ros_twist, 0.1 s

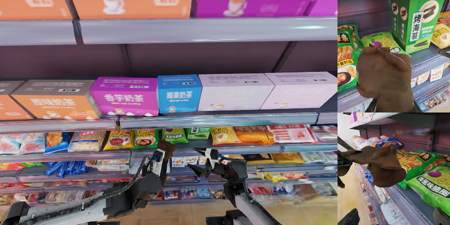R 245 -151 118, 48 88 2, 88 -48 -1, 86. L 220 -9 153, 85 -41 -32, -44 -90 -2, 36. Camera -42 -26 731, 69 -3 -73, -4 -100 0

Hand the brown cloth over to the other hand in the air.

right_twist: {linear: {x: -0.013, y: 0.029, z: 0.004}, angular: {x: 0.02, y: -0.02, z: 0.05}}
right_gripper: {position: 0.085}
left_twist: {linear: {x: -0.001, y: 0.023, z: 0.004}, angular: {x: 0.02, y: 0.07, z: 0.01}}
left_gripper: {position: 0.031}
